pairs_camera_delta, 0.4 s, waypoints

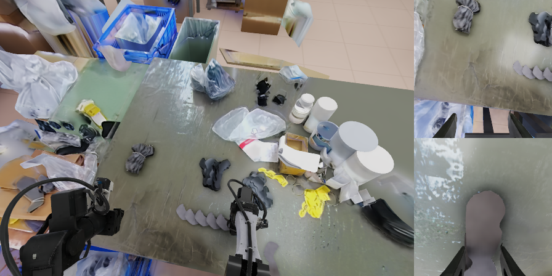R 123 374 877, -1 56 83, -4 83 -56, 37. L -291 229 630, 4 7 100, 100 6 -4, 55. Camera 963, 0 -54 -84

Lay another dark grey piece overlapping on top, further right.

R: position x=+0 y=-2 z=-3 grip=+17 | L: position x=+0 y=+0 z=+0 grip=+1
